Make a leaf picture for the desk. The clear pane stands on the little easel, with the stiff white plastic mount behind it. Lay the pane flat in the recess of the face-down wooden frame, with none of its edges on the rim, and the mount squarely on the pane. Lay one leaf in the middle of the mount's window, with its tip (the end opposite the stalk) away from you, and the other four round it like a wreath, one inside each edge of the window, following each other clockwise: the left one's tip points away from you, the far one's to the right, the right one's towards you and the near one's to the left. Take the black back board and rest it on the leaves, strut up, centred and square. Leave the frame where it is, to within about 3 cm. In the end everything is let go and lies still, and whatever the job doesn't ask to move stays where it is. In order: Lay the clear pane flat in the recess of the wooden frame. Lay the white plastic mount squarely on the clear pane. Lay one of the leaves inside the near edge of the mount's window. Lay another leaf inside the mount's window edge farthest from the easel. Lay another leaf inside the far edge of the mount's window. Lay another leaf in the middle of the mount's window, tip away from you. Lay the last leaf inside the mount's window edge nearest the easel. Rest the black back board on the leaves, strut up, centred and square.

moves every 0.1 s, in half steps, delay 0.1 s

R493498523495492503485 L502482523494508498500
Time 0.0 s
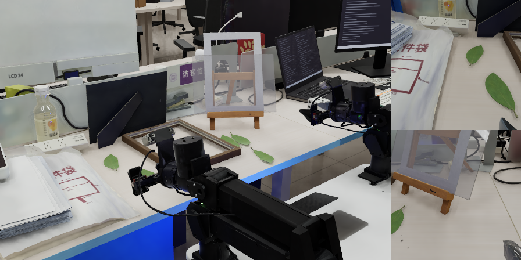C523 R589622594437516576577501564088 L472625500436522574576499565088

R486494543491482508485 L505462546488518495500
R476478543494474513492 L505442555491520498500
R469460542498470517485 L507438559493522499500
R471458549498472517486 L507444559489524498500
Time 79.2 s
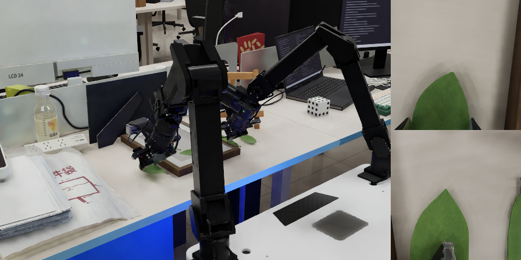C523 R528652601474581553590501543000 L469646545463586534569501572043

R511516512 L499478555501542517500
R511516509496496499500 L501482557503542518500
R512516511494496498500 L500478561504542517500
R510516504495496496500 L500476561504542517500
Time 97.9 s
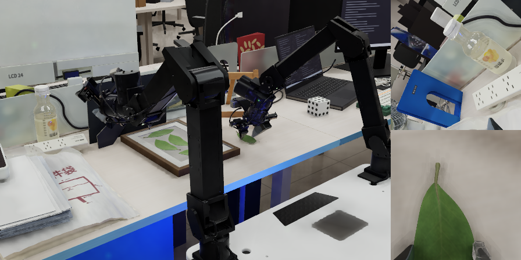C523 R544653606482590540591500542043 L428601549424514563546580538070

R472442489497496500500
R441440491503494505500
R444456491505494504500
R445474489502494501500
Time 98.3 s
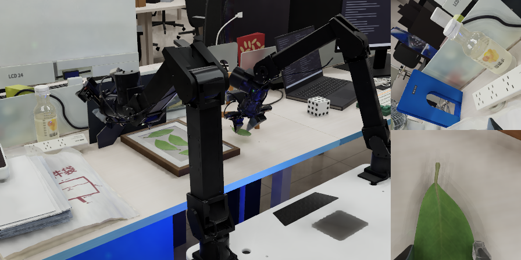C523 R538646603481591536589500546043 L428601549424514563546580538070

R436476492503494503500
R433478492505494504500
R431476490503494503500
R429474491504494501500
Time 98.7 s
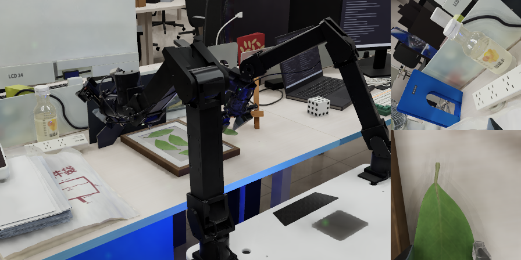C523 R527644600479592534586500551043 L428601549424514563546580538070

R434476490505494504500
R435476489505492504500
R437474493506494502500
R441476491506494502500
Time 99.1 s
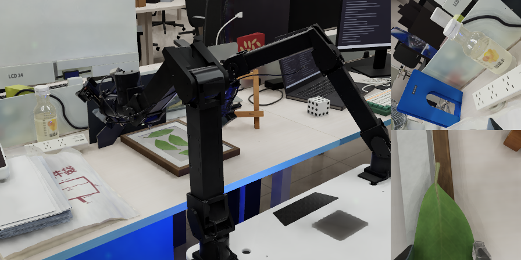C523 R514643597477592533583501556043 L428601549424514563546580538070

R459478496504496501500
R467482501
R472484502505498504500
R474488499505498504500
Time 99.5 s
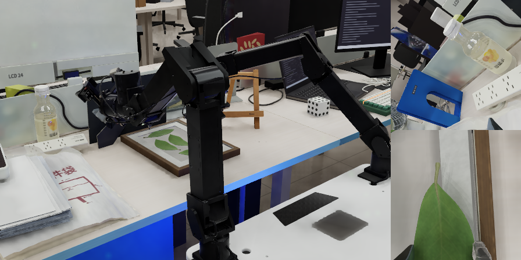C523 R505643596477592532581500558043 L428601549424514563546580538070

R474486499505498504500
R477484502505498504500
R480482501505498504500
R480482501505498504500
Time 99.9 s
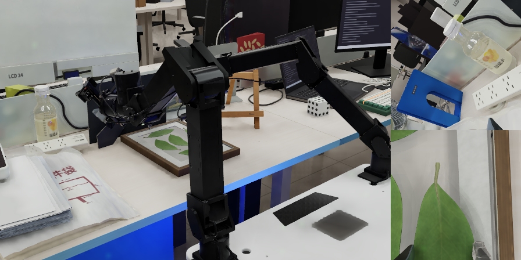C523 R502643595476592532580500560043 L428601549424514563546580538070

R479482500505498504500
R482484500505498504500
R489484501
R492480503505500504500
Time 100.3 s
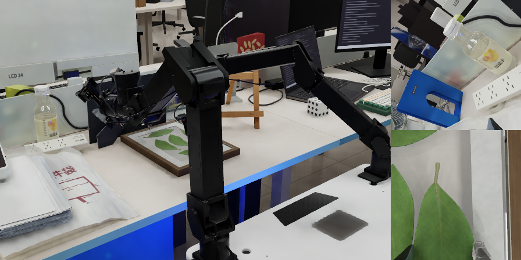C523 R500644594476592532579500561043 L428601549424514563546580538070

R493480505505500504500
R493480505505500504500
R493480505505502504500
R493480505503502505500
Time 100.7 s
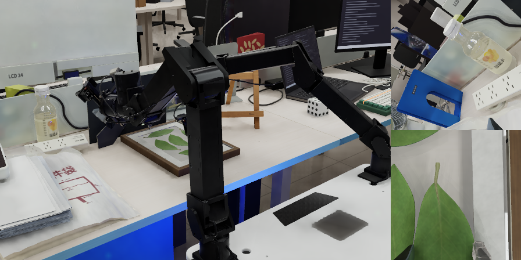C523 R500643594476592532579500561043 L428601549424514563546580538070

R496486505
R497490503
R497490503
R497490503
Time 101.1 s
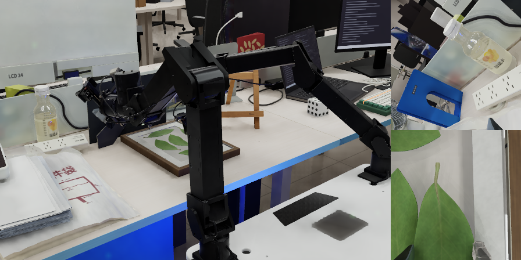C523 R499643595475591532579500561043 L428601549424514563546580538070

R499492502
R499496502
hold
hold
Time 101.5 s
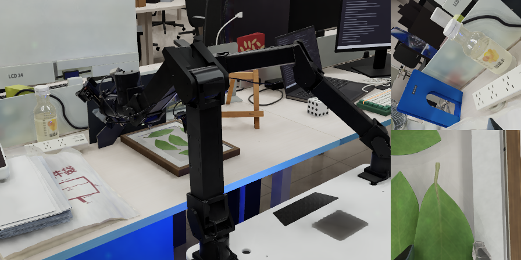C523 R499642595475591533579500561043 L428601549424514563546580538070

hold
R497522503502496501500 L500500503
R495544506502492501500
R496538505500492500500
R496520502
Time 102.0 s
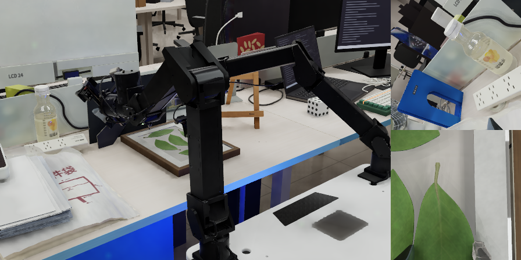C523 R499646596473590533578500562043 L428600549423514563546580538070

R497512497
R498512496
R501512496497498497514
R501512496497498497508
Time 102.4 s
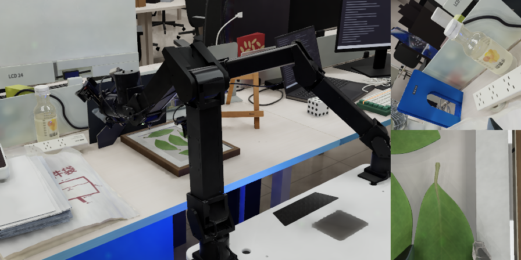C523 R498646596472590533578500563048 L428600549423514563546580538070

R501512496
R501512496
R501510496
R501504498
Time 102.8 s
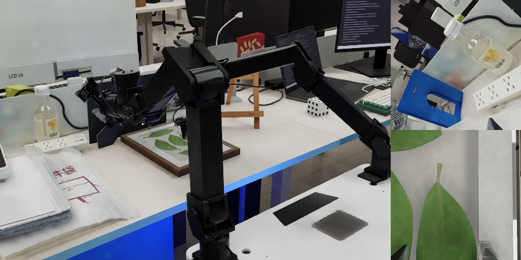C523 R498647596473591533577501563051 L428600549423514563546580538070

hold
hold
hold
R504480501 L520508520
R508456499502498501500 L538514544
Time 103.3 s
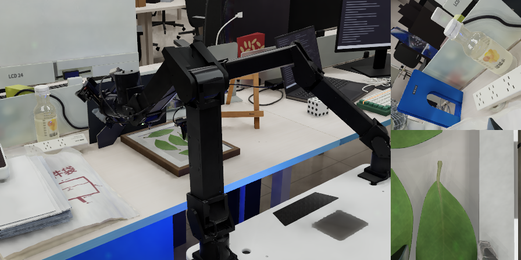C523 R498647596473591532577500564051 L428601549423514562546580538070

R510446501 L546514551
R524438503505490507510 L543510548
R544440504506482511510 L542508550
R543444506507480514506 L541510547
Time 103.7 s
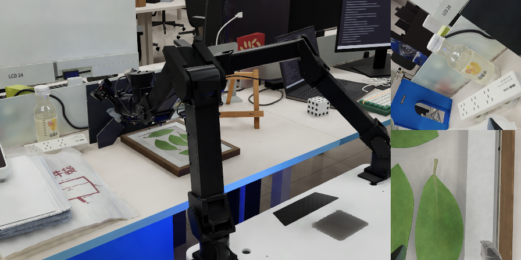C523 R503640595472591531574500567058 L437604559424515563546581537070

R539444510508478515512 L543512548
R546450508508476515511 L544512549
R546452503508476515506 L541510547
R544450504510476516509 L543510548503498500500
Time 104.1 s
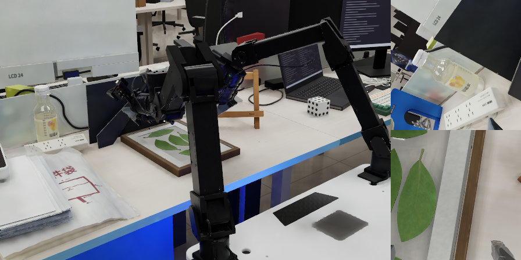C523 R515630597460587530563503577071 L447607571424515563546581537070

R547450504510474516509 L543512551
R544452504508476515505 L541512547
R544450504508474515506 L543512548
R550452504508474515506 L544512549
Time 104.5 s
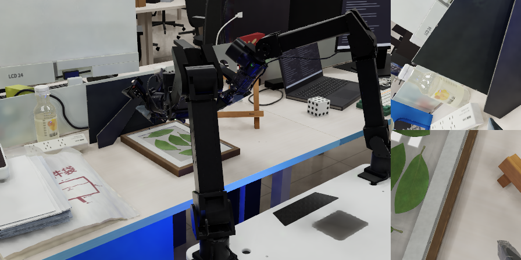C523 R524623598450582527553504585081 L455609580424514563546581538070

R547456501507474514500 L544516547
R547454501508474515500 L544518547
R551454499508472515500 L544516549
R547454498507474514500 L541516547500498497500
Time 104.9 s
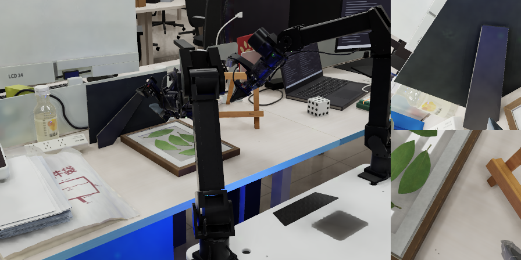C523 R535614598440577522539504592085 L463612590423513563545580538070

R549456498507474514500 L524510524
R554462496506474511500 L505504504
R548464494506474511500 L497500497
R529476494503482508500 L497500497
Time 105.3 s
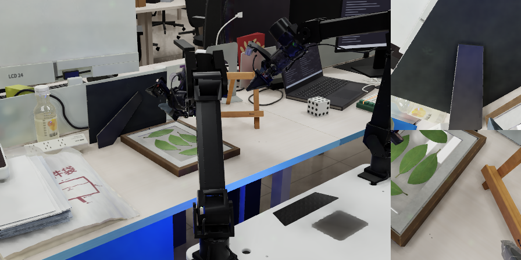C523 R546605600430570515524503597085 L469613595424514563546580539070

R522482493502484507500
R522482493502484507500
R524480494502486507500
R519482493502488507500
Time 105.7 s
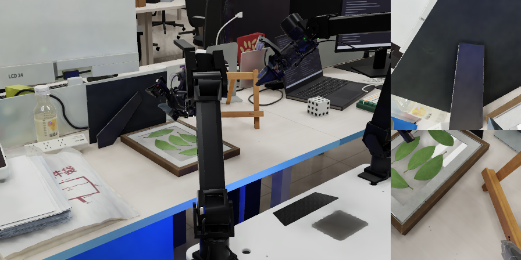C523 R551602600427567511516502599085 L468614595423514563546580538070

R515486495502490504500
R512486495502490504500
R510486495500490506500
R508484494500492506500
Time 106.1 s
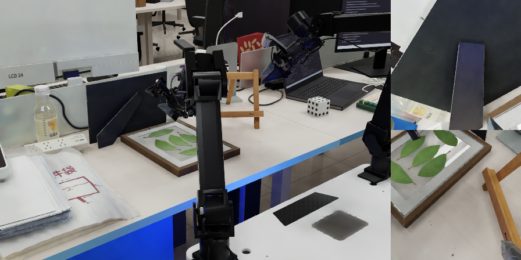C523 R554600600426566508512501599085 L468614595423514563546580538070

R508486494500492506500
R508488494502492504500
R502490494502494504500
R500492494
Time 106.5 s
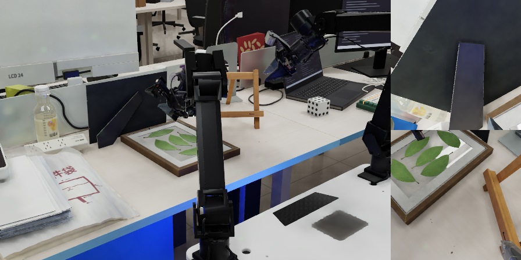C523 R556599600425565507509500600085 L468614595423514563546580538070

R497492495
R495494496
R495494496
R497494497
R497496497
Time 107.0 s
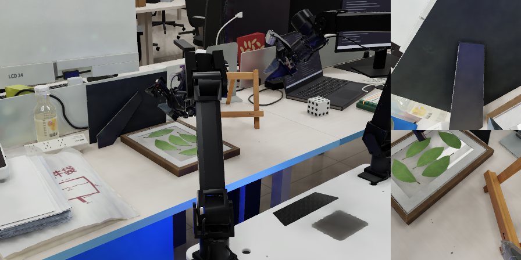C523 R556599600424565506508500600085 L468614595423514563546580538070

R498496499
hold
hold
hold
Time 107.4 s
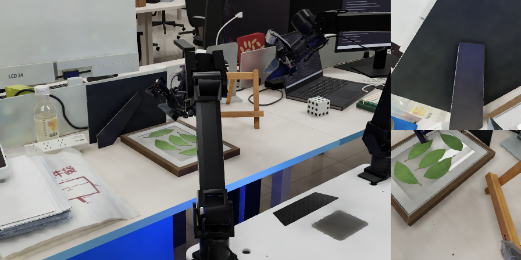C523 R556598599424564506508500600085 L468614595423514563546580538070

L480516517
L460532534
L468530528
L471532527
L466530539
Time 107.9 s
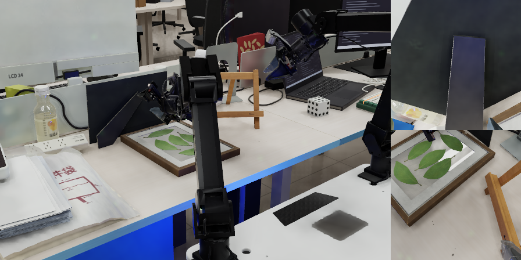C523 R556598599424564506508500600085 L461618599422514561546580540070

L476528530
L469530526
L464526535
L467530538
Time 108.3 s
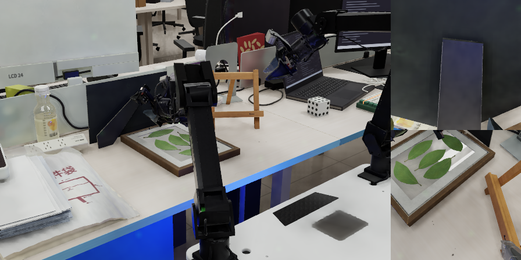C523 R556598599424564506508500600085 L455623606423513562546579540070

L467530532
L468520530
L471516530
L486514519497504503460
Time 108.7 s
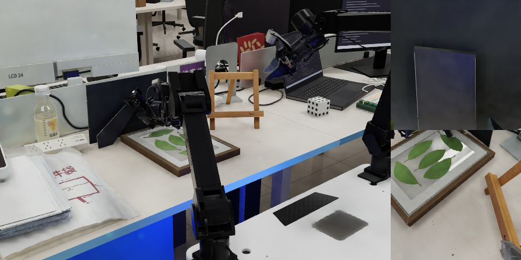C523 R556598599423564506508500600085 L447627611423514562546579540070

L498510509497504503460
L503504505499504502460
L505500504500502500460
L506500505500502500460
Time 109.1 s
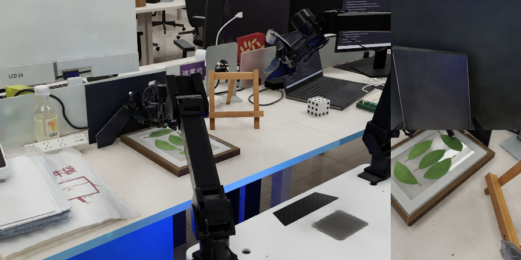C523 R556598599423564506508500600085 L446628611423514562546580539045

L505500504500502500460
L504480501
L506460500
L516434488492504503490
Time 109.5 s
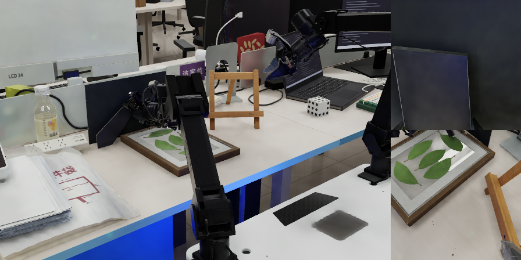C523 R556598599423564506508500600085 L446628611423515562546580538045

L524408476489506506490
L532408470479510511490
L533426468470512513490
L535448467461514514490
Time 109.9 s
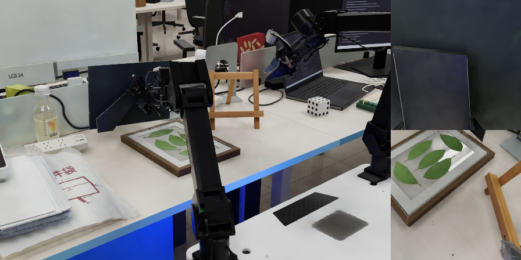C523 R556598599423564506508500600085 L451615607425519564544586526045

L536454465460514515490
L534450464461514514490
L534448464463514515490
L534450464460514515490
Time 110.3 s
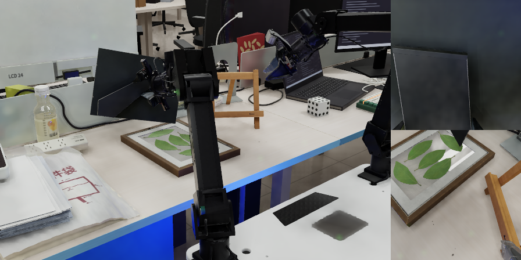C523 R556598599423564506508500600085 L458605600430531565537593495045

L534452464460514515490
L533458465460514515490
L532460467463514515490
L530466468463512515490
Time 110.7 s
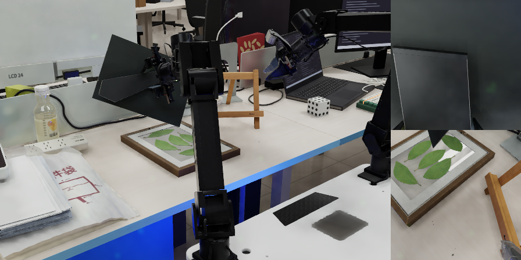C523 R556598599423564506508500600085 L465599594434542562527591468045

L531472471461512517490
L529480473461512517490
L527484473461512517490
L525492474461512517490
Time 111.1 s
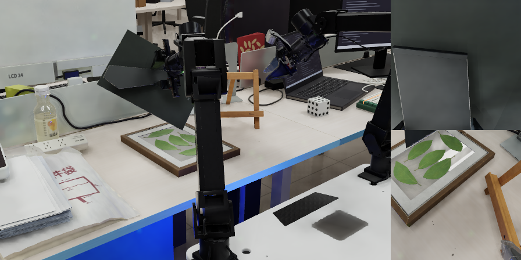C523 R556598599423564506508500600085 L471596591436550558517583447045

L524504479459510517490
L523520483459512517490
L523528483456512517490
L521532489459512517490
